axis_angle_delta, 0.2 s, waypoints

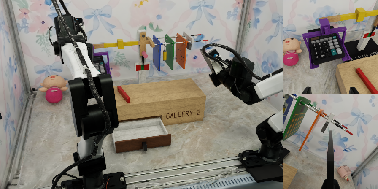R 327 -221 242, 100 4 5, 1 -85 53, 5. L 320 296 327, 86 -23 -45, -26 -97 0, 43. Camera -658 297 701, 85 -19 -49, -21 -98 0

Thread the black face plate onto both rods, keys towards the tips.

right position: 1.9 -4.3 1.9; rotation: 0.91 -0.27 0.31 17.5; gripper: 0.0
left position: -0.1 0.0 0.0; rotation: 0.55 0.44 -0.71 0.3; gripper: 4.4
